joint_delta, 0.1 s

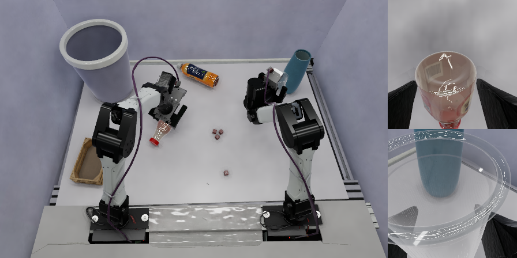R joints 15 122 65 46 65 6, 505 -326 109, 63 -77 -8, -76 -64 10, 78. L joints -22 119 86 -41 3 10, 392 150 38, 25 -16 -96, -53 -85 0, 80. Camera -171 49 956, 50 -1 -87, -2 -100 0

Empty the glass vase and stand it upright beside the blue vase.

R497519480589442497459 L499508481525500497499
